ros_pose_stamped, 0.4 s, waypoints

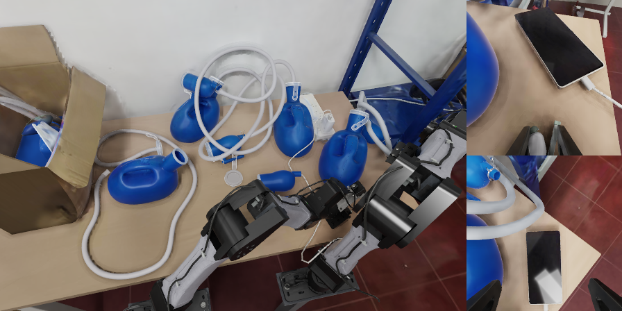R 209 -526 147, 25 -32 -91, -80 -61 -1, 92. L 179 -357 22, 13 -80 -58, -98 -19 4, 28. Camera -117 56 793, 59 -11 -80, -19 -98 0
right_pose: {position: {x: 0.2087, y: -0.5260, z: 0.1470}, orientation: {x: 0.876, y: -0.434, z: 0.189, w: 0.090}}
right_gripper: {position: 0.0916}
left_pose: {position: {x: 0.1786, y: -0.3566, z: 0.0222}, orientation: {x: 0.691, y: -0.558, z: 0.343, w: 0.305}}
left_gripper: {position: 0.0282}

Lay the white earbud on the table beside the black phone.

right_pose: {position: {x: 0.2086, y: -0.5259, z: 0.1469}, orientation: {x: 0.876, y: -0.434, z: 0.189, w: 0.089}}
right_gripper: {position: 0.0918}
left_pose: {position: {x: 0.1807, y: -0.3730, z: 0.0172}, orientation: {x: 0.675, y: -0.573, z: 0.351, w: 0.304}}
left_gripper: {position: 0.0234}
